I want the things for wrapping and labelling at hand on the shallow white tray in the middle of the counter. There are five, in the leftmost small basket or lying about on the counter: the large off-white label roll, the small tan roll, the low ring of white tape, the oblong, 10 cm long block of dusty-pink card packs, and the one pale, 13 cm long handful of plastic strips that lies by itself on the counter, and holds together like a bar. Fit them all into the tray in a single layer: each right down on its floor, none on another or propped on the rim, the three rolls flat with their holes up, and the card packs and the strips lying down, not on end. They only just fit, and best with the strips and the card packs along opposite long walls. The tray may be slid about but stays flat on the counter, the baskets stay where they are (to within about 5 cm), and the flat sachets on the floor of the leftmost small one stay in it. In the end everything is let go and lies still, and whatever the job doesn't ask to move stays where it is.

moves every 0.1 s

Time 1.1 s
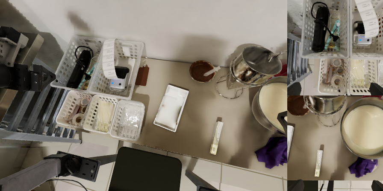C569 R587592266510589544598500478092 L413590303509587549598501482092

R497514504499502499460
R494528509498503498460
R493531510498504498477
R492527510500505498500
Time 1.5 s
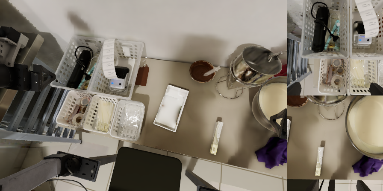C569 R584604268508593537598500479051 L413590303509587549598501482092

R493523510502506497500
R491523508502506498500
R490526507501506499500
R489528507500507500500
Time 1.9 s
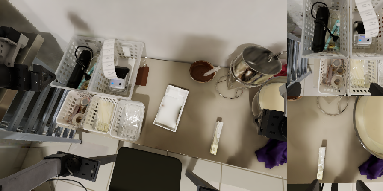C569 R580615269508594532597500476051 L413590303509587549598501482092

R489527506500506500500
R488528505499506500500
R488530505498506501500
R489531504497506501500
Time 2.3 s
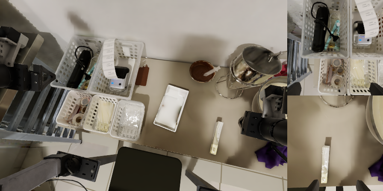C569 R575626269507596528596501474051 L413590303509587549598501482092

R489534505496506501500
R489536506496506501500
R490535507496506500500
R494524506498505500500
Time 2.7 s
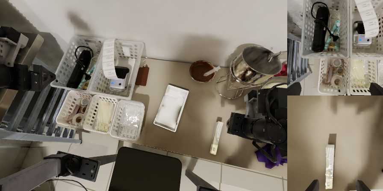C569 R570637270505598521596501471051 L413590303509587549598501482092

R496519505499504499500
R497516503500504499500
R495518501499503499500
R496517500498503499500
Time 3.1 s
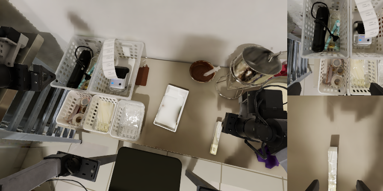C569 R569643271505598520595502469051 L413590303509587549598501482092

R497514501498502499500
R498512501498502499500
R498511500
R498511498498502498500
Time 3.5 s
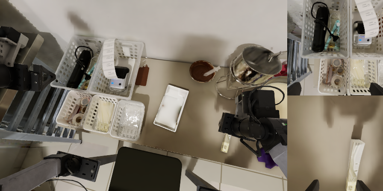C569 R567646271505598519595502468051 L413590303509587549598501482092

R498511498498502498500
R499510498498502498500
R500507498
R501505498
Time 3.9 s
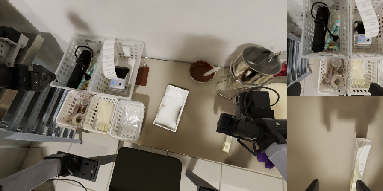C569 R567648271505598519594502467051 L413590303509587549598501482092

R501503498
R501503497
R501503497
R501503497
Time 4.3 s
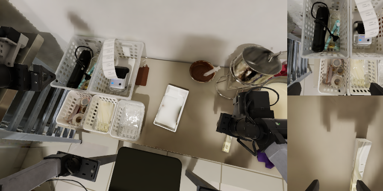C569 R567648271505598519594501467051 L413590303509587549598501482092

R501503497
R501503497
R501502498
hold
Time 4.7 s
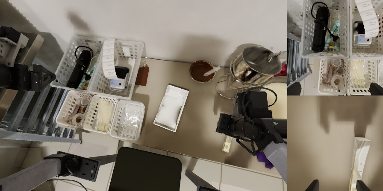C569 R567649271507598518594500466051 L413590303509587549598501482092

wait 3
R512503504501501501500
R525507508503502501500
R534514512504503500500
R536518515506503500500
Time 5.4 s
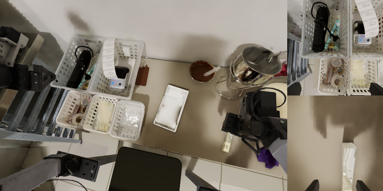C569 R575652271509598517592499460051 L413590303509587549598501482092

R522524512504499501500
R511528507503498501500
R502525503501496502500
R500520501500497502500
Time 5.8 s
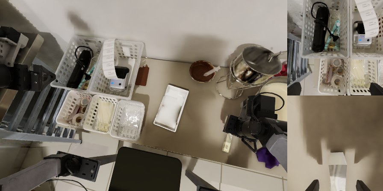C569 R579661271509598515591498459051 L413590303509587549598501482092

R500509504502497502495
R501503506503498502495
R501500505503498502494
R501500505503498502500
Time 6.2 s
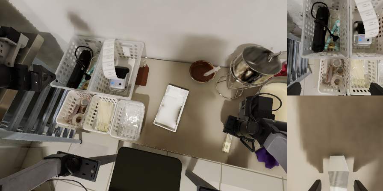C569 R579663271509598515592498460044 L413590303509587549598501482092

R500500504502498502500
R500500503502498502500
hold
hold
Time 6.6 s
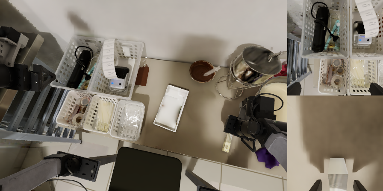C569 R579663272508598517592499461043 L413590303509587549598501482092

R499500501500499501495
R499500500500500501495
R500500500500500500490
R500500500500500500490
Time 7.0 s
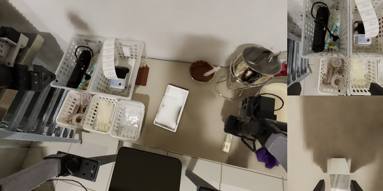C569 R579663272507598517592500462033 L413590303509587549598501482092

R500500500500500500490
R500500500500500500490
R500500500500500500490
R500500500500500500490
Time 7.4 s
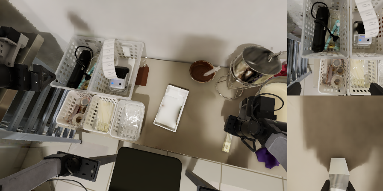C569 R579663272507598517592500462018 L413590303509587549598501482092

R500500500500500500490
R500500500500500500492
R500500500500500500494
R500500500500500500495
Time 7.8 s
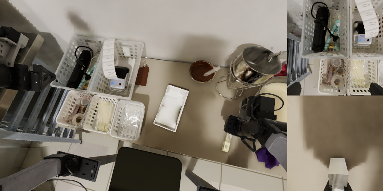C569 R579663272507598517592500462014 L413590303509587549598501482092

R500500499500500500495
hold
R495482499497500500505
R491464498494501500500
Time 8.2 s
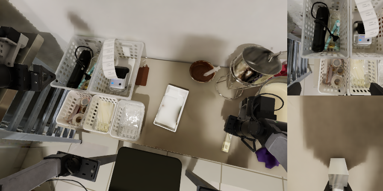C569 R579662272507598516592500462013 L413590303509587549598501482092

R482456507496501499500
R473457515
R468466512499502498500
R468474510498503498500
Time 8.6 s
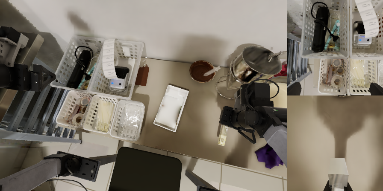C569 R570651279505598518594501465014 L413590303509587549598501482092

R468479510497505497500
R468482512497505497500
R467483513497506497500
R468482514497506497500
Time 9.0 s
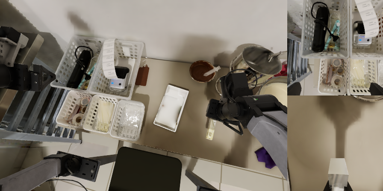C569 R557647284505598517594501466014 L413590303509587549598501482092

R469482514498506497500
R468482515499505497500
R468482515499505497500
R469482516500505497500
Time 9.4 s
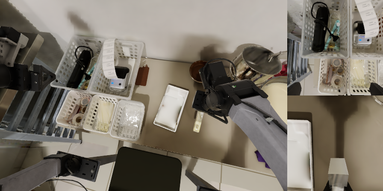C569 R545643291504598518594502466014 L413590303509587549598501482092

R468486516500505497500
R469490514500505497500
R471493513500505497500
R480494508500505496500
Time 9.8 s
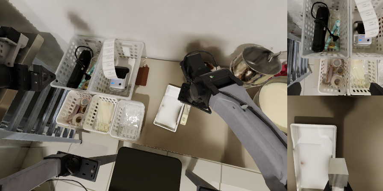C569 R533641298503598519594504465014 L413590303509587549598501482092

R488501502499505496500
R494506498499504496500
R496510497499504496500
R496511498499503496500
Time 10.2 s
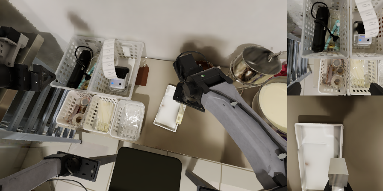C569 R530643298504598518593503464014 L413590303509587549598501482092

R496513497499502496500
R497513499500502496500
R497512499500502496500
R497510501501502496500
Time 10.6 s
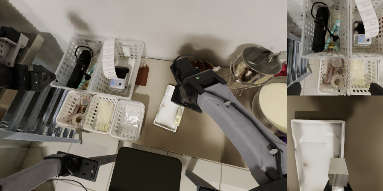C569 R529646297504599516593502464014 L413590303509587549598501482092

R496510501501502496500
R497509500501502496500
R499507500501502497500
R500504500501503497500
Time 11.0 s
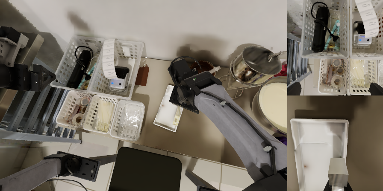C569 R528648297504599516593502464014 L413590303509587549598501482092

R501502500501503497500
R501502500501502497500
R501502500501502496500
R501502499500502497500
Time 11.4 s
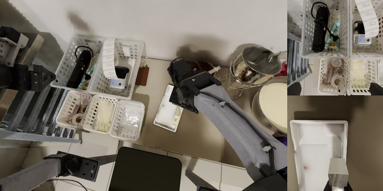C569 R528648297506598517593501463014 L413590303509587549598501482092

R501502499
hold
hold
hold
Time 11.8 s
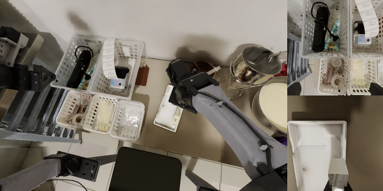C569 R528649297507598517592500461014 L413590303509587549598501482092

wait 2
R494506498501499500500
R488512498503499501500
R490520494501500500500
R494523494500500500500
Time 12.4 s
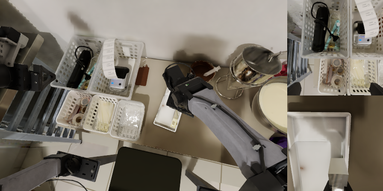C569 R526653295508598516593499463014 L413590303509587549598501482092

R498515499
R500508502
R499502504
R499500503
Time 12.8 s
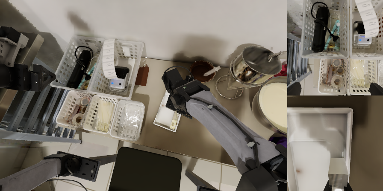C569 R526656294508598516593498462014 L413590303509587549598501482092

R500500502
hold
R500506501
R500510500
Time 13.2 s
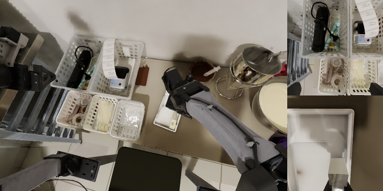C569 R526657295508598517593499462014 L413590303509587549598501482092

R502513496
R503514493
R503511495
R501504499
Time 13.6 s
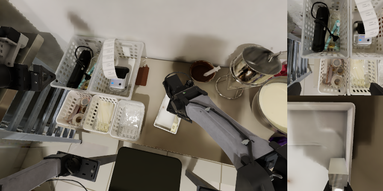C569 R527662292509598515592497462014 L413590303509587549598501482092

R499498503502500502514 L502510495497507500460
R499497503502500501513 L505520490494515499460
R501482499499500500508 L505529485492521500460
R503468496497500499500 L505531482491525501477
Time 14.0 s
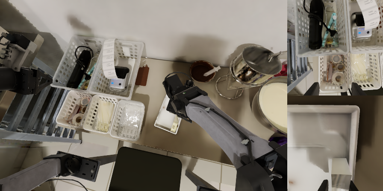C569 R527662292509598516592498462026 L413596301513590542596500471038

R503468497 L506519485495520501487
R508459497501499499500 L506516485496519501500
R515454493503498499500 L505517484495519501500
R518447493505497500500 L504519483494518502500
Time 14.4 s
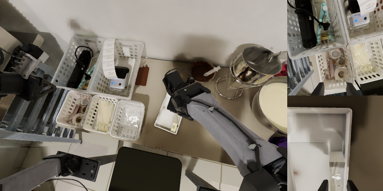C569 R528655292510598515593497462026 L413603298516592535589501455031

R525445491507495500500 L503520482494519502500
R534450488507495500500 L504521481494520503500
R537460483504494499500 L503521481493519502500
R539467477502494498500 L504520481494519503500
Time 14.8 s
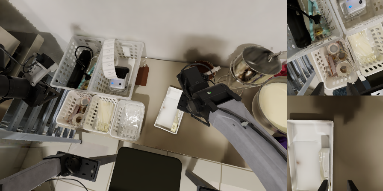C569 R536642290508597524593501463026 L413610295517595527580502441031

R538470476501493498500 L504520482494519503500
R537472475501492498500 L503521482494519503500
R537470475502492498500 L502521483494519504500
R536470474503491499500 L501522484495520505500
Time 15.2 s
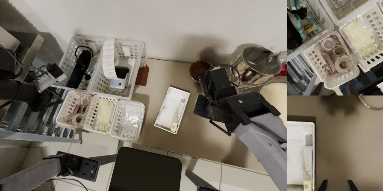C569 R548635285510596527594500466026 L413616291518597518570500428031

R533472475502491500500 L500521485495519505500
R533472476503491500500 L499522488496519506500
R532472477503491500500 L498522490497520507500
R530474477503491500500 L498523492497519507500
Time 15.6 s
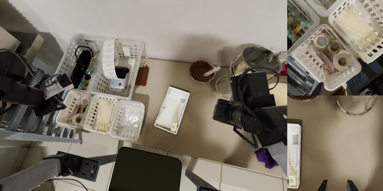C569 R561627280511594531595499468026 L412623288516598511557500418031

R530475477503490501500 L496524493497519508500
R529478476503489501500 L496524495497519508500
R526481477503489501500 L495523495497519508500
R514485481503489502500 L496517496497514506500
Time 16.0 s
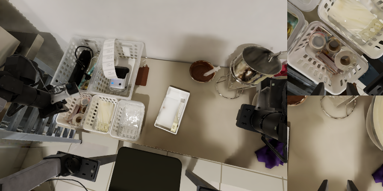C569 R573622275513593535595498470026 L411630288512599507542502409031

R510489484503490502500 L496516496497511504500
R508492486502490502500 L497516496497509503500
R510493486502492502500 L497518494496508503500
R507492488503492502500 L498517494496507503500
